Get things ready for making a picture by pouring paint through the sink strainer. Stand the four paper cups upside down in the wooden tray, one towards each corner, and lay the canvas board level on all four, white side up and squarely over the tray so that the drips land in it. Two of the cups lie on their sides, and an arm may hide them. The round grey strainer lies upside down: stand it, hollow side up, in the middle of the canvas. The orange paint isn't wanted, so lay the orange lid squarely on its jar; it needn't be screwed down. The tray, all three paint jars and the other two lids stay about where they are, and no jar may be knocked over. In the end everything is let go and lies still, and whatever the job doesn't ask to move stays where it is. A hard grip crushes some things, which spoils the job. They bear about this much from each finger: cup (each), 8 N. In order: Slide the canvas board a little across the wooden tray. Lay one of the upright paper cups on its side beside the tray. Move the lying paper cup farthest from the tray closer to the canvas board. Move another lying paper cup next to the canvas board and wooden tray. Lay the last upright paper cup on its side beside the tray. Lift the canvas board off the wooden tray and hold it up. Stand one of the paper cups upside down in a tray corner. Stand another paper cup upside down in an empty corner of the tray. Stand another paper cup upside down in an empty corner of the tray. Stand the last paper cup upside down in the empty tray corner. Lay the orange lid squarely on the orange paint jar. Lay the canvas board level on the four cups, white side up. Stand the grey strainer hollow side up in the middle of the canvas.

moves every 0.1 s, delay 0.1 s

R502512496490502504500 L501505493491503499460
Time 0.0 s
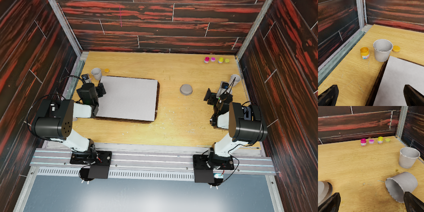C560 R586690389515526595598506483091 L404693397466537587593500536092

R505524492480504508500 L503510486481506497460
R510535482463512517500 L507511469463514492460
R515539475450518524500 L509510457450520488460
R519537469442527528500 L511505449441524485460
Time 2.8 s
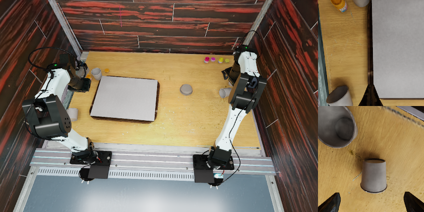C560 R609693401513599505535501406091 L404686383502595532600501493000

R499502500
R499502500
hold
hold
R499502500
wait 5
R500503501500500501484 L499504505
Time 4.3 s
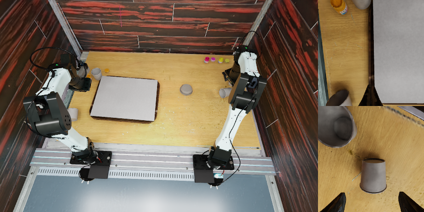C560 R609694400512599505535501406076 L403689387501594533600501493000

R501526501497501507500 L497551533504500501500
R500532501496501508500 L500547526504500501500
R499536500495501509500 L501540519503499501500
R498537499495501509500 L502530513504500501500
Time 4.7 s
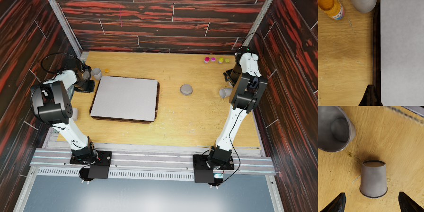C560 R611697401509600505533502406076 L402704395501594534600501493000

R498534499496500509500 L503524511505500501500
R499531500497500507500 L505521498500500500500
R499528501497499506500 L508520487496500499500
R499527502498499504500 L508515486495500499500
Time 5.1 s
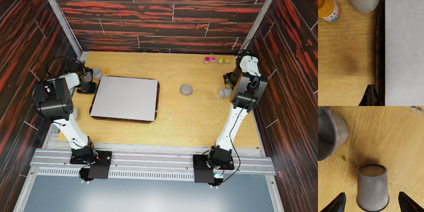C560 R611703400503600503531502405076 L401710397501593536600501494000

R499526502498499504500 L508512488496500499500
R498526501498499503500 L508508494498500500500
R499526501498499503500 L508507497500500500500
R499527501498499503500 L513507494499500500500
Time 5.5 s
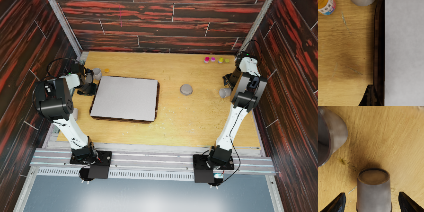C560 R611706401503600504530502405076 L402712396501594534600501494000

R499528503499499503500 L517508491498500500500
R498526499497499503500 L520508492
R497523494496499504500 L519508494
R497520494495499504500 L521507494
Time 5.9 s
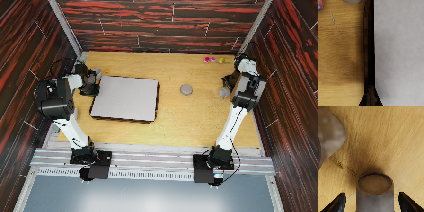C560 R611709401503600504530503405076 L405713396501594534600501494000

R497517495496499504500 L525508492
R497515497497499503500 L529506492
R497515497497499503500 L530505491
R497515497497499503500 L528503491
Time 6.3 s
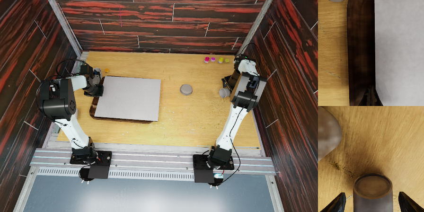C560 R611710400502600503530502405076 L412715395501594533600501493000

R497514498497499503500 L524503490499499500500
R498513498497499503500 L517501491
R498509499498499502500 L511500492
R499503500 L504496490499495502500
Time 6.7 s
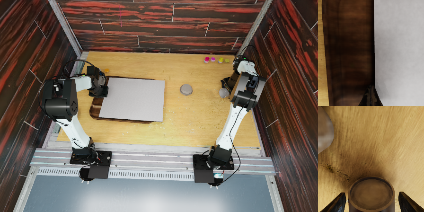C560 R611714399500600500531500405076 L417715394501595532600501493000

R500498501 L499492488498490505500
R500497501 L494481484498479513500
R501497501 L489472482498469519500
R501497501 L483465495504460525540
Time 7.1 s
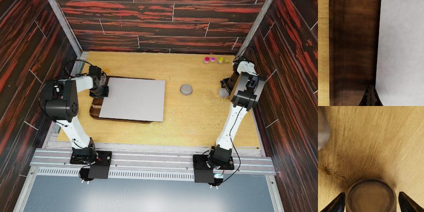C560 R610715399499600500531500405076 L417714392492595530600507504000

R501498501 L477462508510454528540
R501498501 L473470527518451531540
R501498501 L472484538521449532540
R501498501 L474490546526451531540
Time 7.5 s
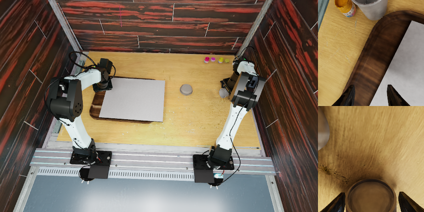C560 R610715399499600500531500405076 L415703401460586532587525543055

R500498501 L476486550532454530524
R500498501 L478482540531463529507
R500498501 L480483529528470529500
R500498501 L489472522527477518500
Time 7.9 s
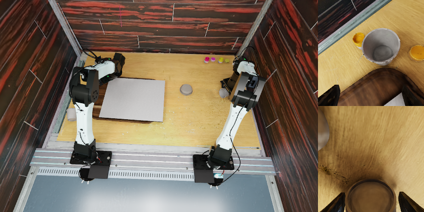C560 R611715399499600500531500405076 L412704419432567531558524578087

R500498501 L499460524529484509500
L503462515522491505500
L503473507514494504500
L502488497505497505500
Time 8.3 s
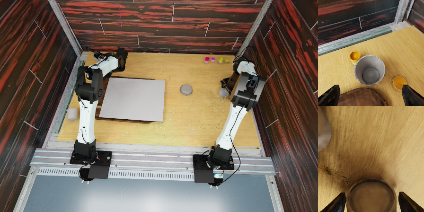C560 R611715399499600500531500405076 L410696429421552533540502592087

L501492494502498505500
L501493494500499506500
L501493494500499506500
L501495494499499505500
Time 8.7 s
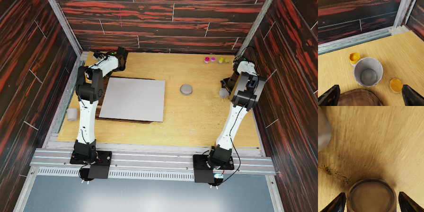C560 R611715399499600500531500405076 L411694430420550534538499592087

L500497495499500503500
L499498496
L498499497
L499498499
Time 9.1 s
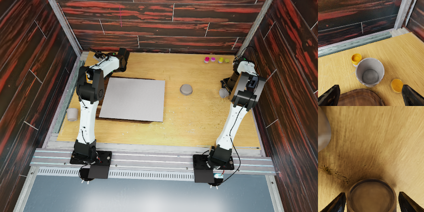C560 R611714399499600500531500405076 L411694429419548533538501593087

L499497500
L499497500
L500497500
L500496500
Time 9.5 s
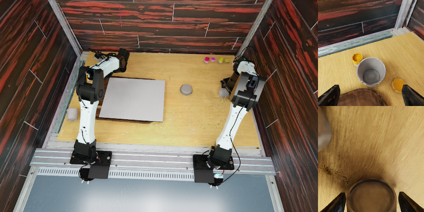C560 R611714399499600500531500405076 L411694428418548533538501593087

L500496501
L500497501
hold
hold
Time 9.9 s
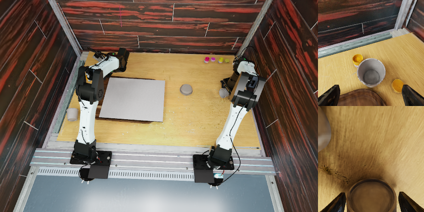C560 R611714399499600500531500405076 L411693428418547533538501592087

hold
R500499500500500500479
R500499500500500500479
R501499500500500500489
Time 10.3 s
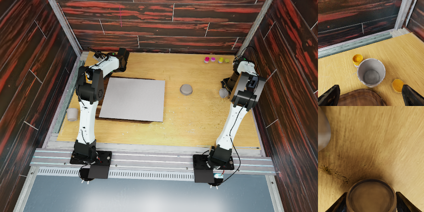C560 R611714399499600500531500405062 L411693428418547533538501592087

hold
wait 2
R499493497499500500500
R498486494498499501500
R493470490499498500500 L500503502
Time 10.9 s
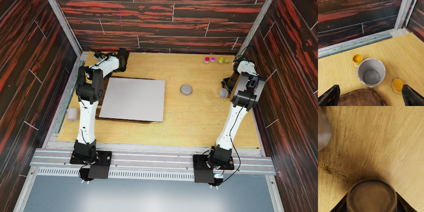C560 R610714399499600499531500405058 L411693428418547533538501592087

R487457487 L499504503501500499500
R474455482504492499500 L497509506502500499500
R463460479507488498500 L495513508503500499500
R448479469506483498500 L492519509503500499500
